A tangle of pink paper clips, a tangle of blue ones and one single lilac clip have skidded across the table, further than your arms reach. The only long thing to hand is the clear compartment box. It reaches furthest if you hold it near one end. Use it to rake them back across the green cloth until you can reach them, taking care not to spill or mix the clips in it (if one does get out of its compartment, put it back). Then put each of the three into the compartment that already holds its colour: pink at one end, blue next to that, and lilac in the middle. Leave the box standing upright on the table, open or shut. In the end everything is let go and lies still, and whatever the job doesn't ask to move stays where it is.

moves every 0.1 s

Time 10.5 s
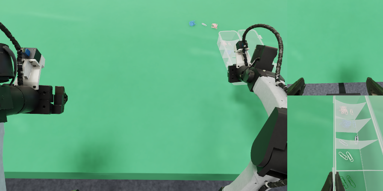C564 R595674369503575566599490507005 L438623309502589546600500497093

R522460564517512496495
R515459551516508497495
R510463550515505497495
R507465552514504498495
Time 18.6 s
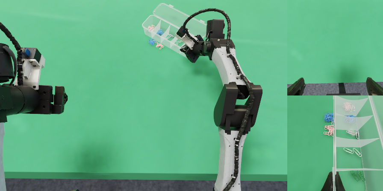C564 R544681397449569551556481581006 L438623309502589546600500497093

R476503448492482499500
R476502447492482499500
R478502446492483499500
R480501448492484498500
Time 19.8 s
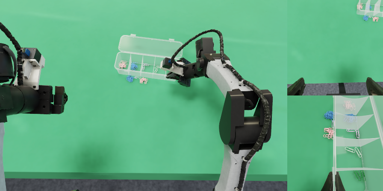C564 R526681360432571521513482598006 L438623309502589546600500497093

R499503443494487495500
R501501443494487495500
R503501442494488495500
R505502441494488495500
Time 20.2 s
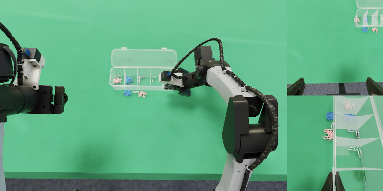C564 R524681347430571512499482598006 L438623309502589546600500497093

R507503441495488495500
R509504443495487494500
R511504443495487494500
R512503443495487494500
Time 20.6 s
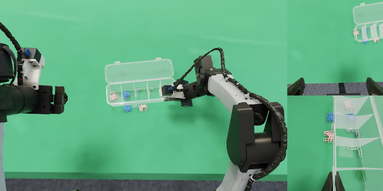C564 R523681334429570504486481597006 L438623309502589546600500497093

R515504441494487493500
R517505440494487493500
R518503444494487493500
R520504448494488492500
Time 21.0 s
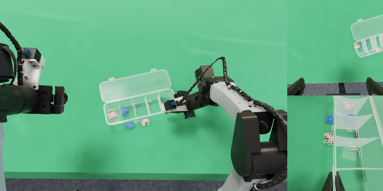C564 R524681321428569494474480594006 L438623309502589546600500497093

R520503458494490491500
R520504465495492491500
R520505483495497491500
R520505498494501491500
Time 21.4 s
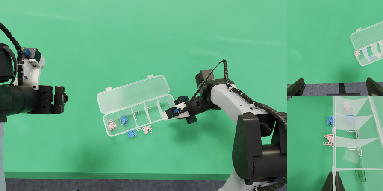C564 R524681316428569489467480592006 L438623309502589546600500497093

R520503515494505492500
R519503527494507492500
R519503531497508493500
R520502535501509493500
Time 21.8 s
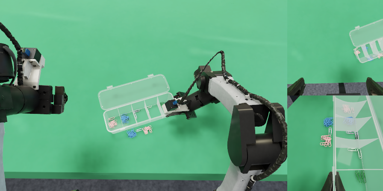C564 R524681320428567483469490594006 L438623309502589546600500497093

R521501537503509492500
R521500536504508492500
R520500532504508492500
R520499527504507493500
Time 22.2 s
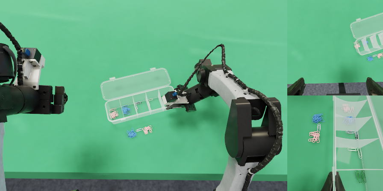C564 R524681326428568486472490596006 L438623309502589546600500497093

R520499523503506493500
R519499522503506493500
R519498521503506494500
R519499520503507494500
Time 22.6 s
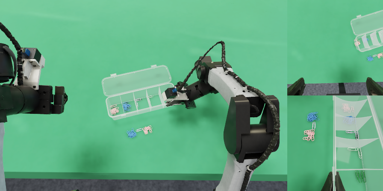C564 R525681330428568487474490596006 L438623309502589546600500497093

R519498521503507494500
R519497519503506494500
R518497517503506494500
R518499514503505494500
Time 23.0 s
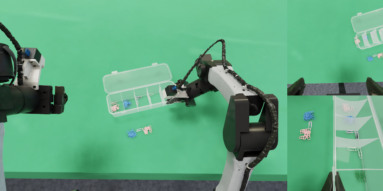C564 R525681332428568489475490596006 L438623309502589546600500497093

R518499512503505494500
R518499512503505494500
R500500500500500500500
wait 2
R503500501
R504500501
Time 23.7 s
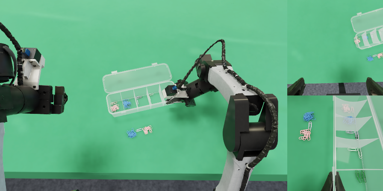C564 R525681332427568488475490596006 L438623309502589546600500497093

R503500501
R503500501
R503500501
R503500501
R503500501
R503500501
R503500501
R502500501
hold
R501500500500500499521
R501500500500500499521
R501500500500500499512
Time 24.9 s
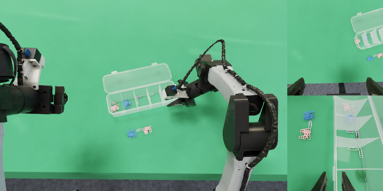C564 R525681332428568488475490596025 L438623309502589546600500497093

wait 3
R500486500501500498500
R500473500501500495500
R495466493502501487500
R488460486503502481500
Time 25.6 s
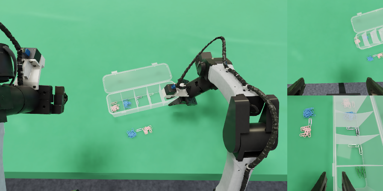C564 R526680332434574488475493597025 L438623309502589546600500497093

R479463476505501477508
R476472471505502475508
R480486469503504474509
R484495472503505473505
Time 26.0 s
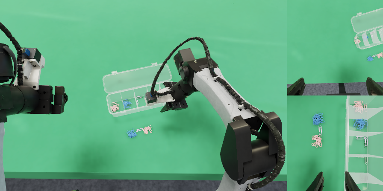C564 R517673322455589490471496596036 L438623309502589546600500497093

R485495476505506473507
R485492477507506473500
R485494476508506473507
R486497475507506474500
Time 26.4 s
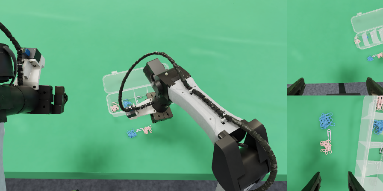C564 R509676314483598494471501596045 L438623309502589546600500497093

R492506481506506479500
R497512489505506485500
R501518495504505490500
R501521497502504493500
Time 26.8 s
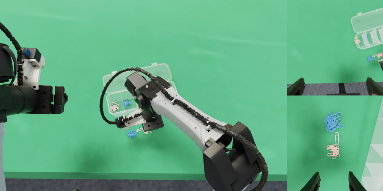C564 R508680309500600498475502597046 L438623309502589546600500497093

R498513499502502496500
R494508500
R495506501503500501500
R496508500
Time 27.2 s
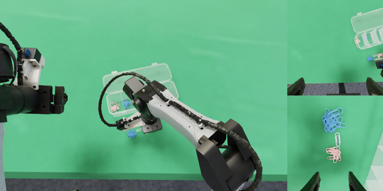C564 R508684309504600499477502597046 L438623309502589546600500497093

R495508500
R494507501501499503500
R494507501501499503500
R494508500
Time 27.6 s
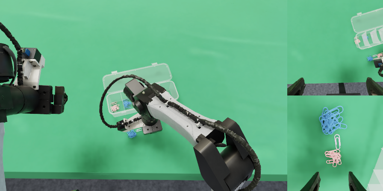C564 R509687309504600499477502597046 L438623309502589546600500497093

R494505499
R494502500
R495499499
R495498499
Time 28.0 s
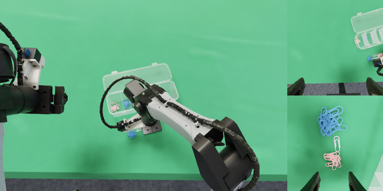C564 R508689309504600500477501597046 L438623309502589546600500497093

R495498499
R495498499
R496498498
R496498498
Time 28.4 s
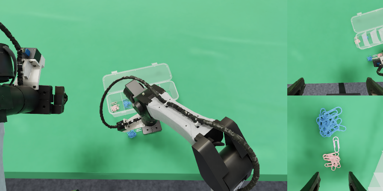C564 R508689309503600500477501597046 L438623309502589546600500497093

R496498498
R497498499
R498498499
R499498500
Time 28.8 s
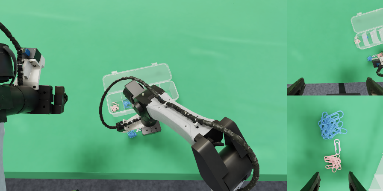C564 R507689309502600499477501597046 L438623309502589546600500497093

R499498500
R500497500
R500497500
R500498501
R500498501
R500498501
R500498500
R500498501
R500498500
hold
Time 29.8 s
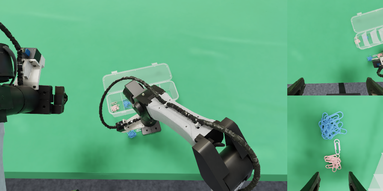C564 R507688309502600500477501597046 L438623309502589546600500497093

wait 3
R499503499
R497505498500499500500
R496507497
R495509497500498500500
R496510499
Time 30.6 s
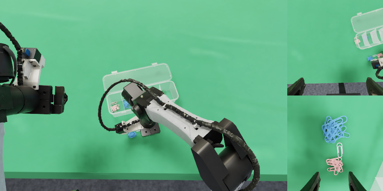C564 R506689308501600500475500597046 L438623309502589546600500497093

R497511500
R499512501
R500514501
R500516501
